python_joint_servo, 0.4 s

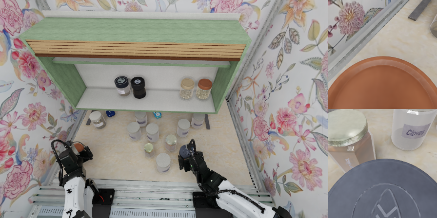R joints 43 37 6 -4 20 14, 213 -182 72, 79 28 -55, 33 -94 -1, 94. L joints 34 34 7 -6 0 -1, 206 446 78, 69 48 -55, 57 -82 0, 94. Camera -116 -58 891, 63 2 -78, 3 -100 0
right.servo_j([0.752, 0.642, 0.105, -0.072, 0.345, 0.241])
right.gripper.move(0.094)
left.servo_j([0.596, 0.596, 0.119, -0.104, -0.001, -0.009])
left.gripper.move(0.094)

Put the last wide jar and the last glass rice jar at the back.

right.servo_j([0.751, 0.647, 0.105, -0.072, 0.345, 0.241])
right.gripper.move(0.095)
left.servo_j([0.598, 0.596, 0.118, -0.092, 0.004, -0.009])
left.gripper.move(0.095)
